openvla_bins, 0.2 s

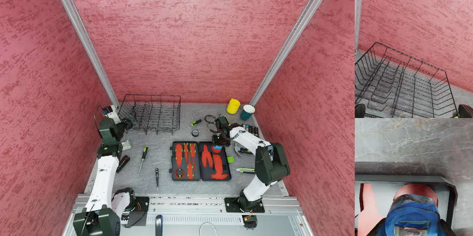R 264 173 932, -2 46 89, 100 1 1, 54. L -273 -14 758, 5 -64 77, 90 -30 -30, 99. Camera 898, 1 -62 -78

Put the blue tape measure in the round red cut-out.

128 131 133 124 128 128 33 128 128 128 128 128 128 255
